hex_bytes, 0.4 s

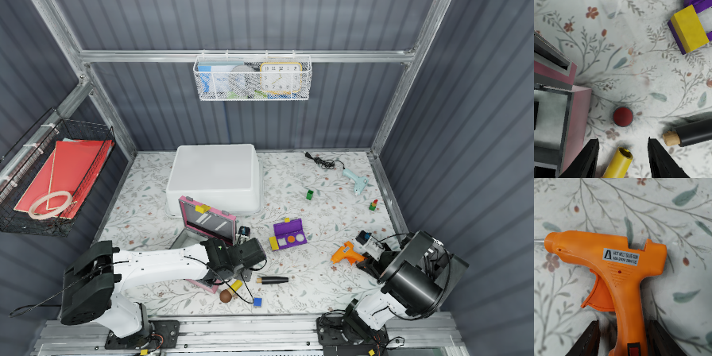R 323 849 336, -46 83 32, 64 5 77, 42. L -89 800 304, 9 93 37, 97 1 -24, 43. Camera 867, -1 77 64, 100 1 0

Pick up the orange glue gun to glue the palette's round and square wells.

8028038027FC7F8807865800800800800800800824
